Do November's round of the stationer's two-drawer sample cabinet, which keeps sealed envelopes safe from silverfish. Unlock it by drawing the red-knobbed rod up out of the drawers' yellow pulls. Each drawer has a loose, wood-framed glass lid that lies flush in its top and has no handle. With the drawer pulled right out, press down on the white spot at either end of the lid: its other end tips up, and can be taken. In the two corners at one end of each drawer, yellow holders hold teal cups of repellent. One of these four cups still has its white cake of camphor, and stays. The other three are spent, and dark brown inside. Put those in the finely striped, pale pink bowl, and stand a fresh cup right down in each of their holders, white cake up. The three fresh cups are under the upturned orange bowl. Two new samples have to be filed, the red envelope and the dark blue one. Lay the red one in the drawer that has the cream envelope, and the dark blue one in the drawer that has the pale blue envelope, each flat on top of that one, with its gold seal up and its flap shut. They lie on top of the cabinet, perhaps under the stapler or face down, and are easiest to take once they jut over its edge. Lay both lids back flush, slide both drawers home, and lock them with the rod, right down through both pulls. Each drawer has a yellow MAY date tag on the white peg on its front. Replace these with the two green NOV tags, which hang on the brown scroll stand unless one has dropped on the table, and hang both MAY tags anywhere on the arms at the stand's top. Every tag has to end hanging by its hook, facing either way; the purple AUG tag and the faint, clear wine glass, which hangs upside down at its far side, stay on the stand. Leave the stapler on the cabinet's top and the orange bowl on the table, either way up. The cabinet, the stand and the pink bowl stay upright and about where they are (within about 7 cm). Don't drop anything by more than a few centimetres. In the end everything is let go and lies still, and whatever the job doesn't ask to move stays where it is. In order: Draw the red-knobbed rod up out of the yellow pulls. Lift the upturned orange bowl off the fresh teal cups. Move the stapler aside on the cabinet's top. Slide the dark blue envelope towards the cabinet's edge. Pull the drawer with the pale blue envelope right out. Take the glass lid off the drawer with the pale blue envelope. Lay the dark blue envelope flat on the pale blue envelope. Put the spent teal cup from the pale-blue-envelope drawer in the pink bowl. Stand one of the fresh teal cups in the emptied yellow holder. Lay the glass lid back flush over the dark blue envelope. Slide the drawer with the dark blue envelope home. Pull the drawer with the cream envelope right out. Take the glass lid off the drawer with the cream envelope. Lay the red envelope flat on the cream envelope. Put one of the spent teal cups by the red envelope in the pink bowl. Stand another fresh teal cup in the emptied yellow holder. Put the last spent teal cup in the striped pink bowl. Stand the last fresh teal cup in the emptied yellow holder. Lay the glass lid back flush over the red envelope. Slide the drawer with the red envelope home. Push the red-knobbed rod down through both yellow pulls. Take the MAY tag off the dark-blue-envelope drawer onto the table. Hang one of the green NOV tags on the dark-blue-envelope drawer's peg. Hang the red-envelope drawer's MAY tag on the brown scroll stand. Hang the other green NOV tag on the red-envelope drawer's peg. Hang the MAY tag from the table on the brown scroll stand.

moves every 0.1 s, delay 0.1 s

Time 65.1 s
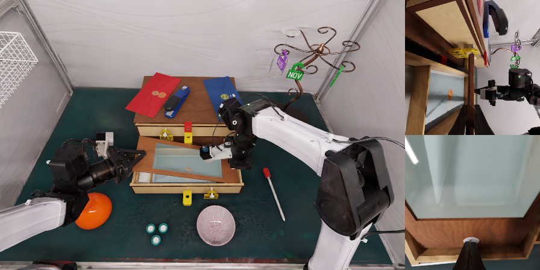C552 R531656338499600504499496600000 L461638338575523562529404501006

R501512493496499499500 L499499503
R501512492495499500500 L499499502
R501512491495499500500
R501512491495499499500
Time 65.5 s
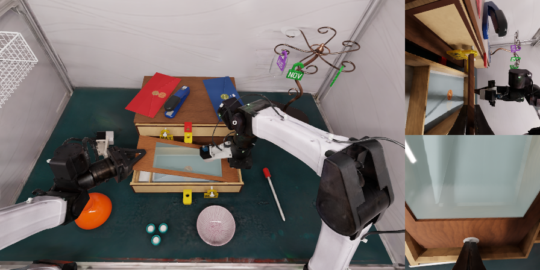C552 R531656339499600505499495600000 L461638339575523562529404501006

R501512491495500499500
R501512491495500499500
R501512491495499499500
R501512491495499499500
R501512491495499499500
R501512491495499499500
R501512491495499499500
R501512491495499499500
R503504489493499499500
R504496488492499498500
R506484487491499497500 L500497498499500501495
R506472490491499497500 L500494496497500501495
R503452504498503501500 L502483493498501499495
R501438516505507505500 L503473490500503498495
